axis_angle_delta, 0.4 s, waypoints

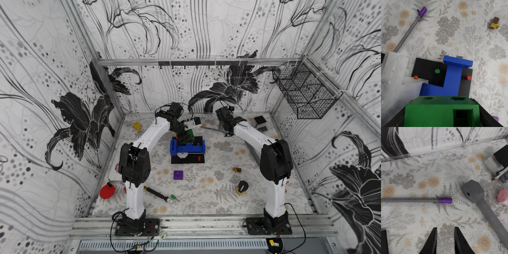R 498 -174 146, 62 -26 -74, -31 -95 7, 24. L 409 58 175, 14 -56 -82, -98 -22 -2, 66. Camera -129 58 895, 64 0 -77, -1 -100 -1

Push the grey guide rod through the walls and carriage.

right position: 3.0 0.0 -4.5; rotation: 0.48 0.87 0.05 11.9; gripper: 2.3
left position: -1.5 -5.0 -0.5; rotation: -0.23 0.07 -0.97 12.0; gripper: 2.5
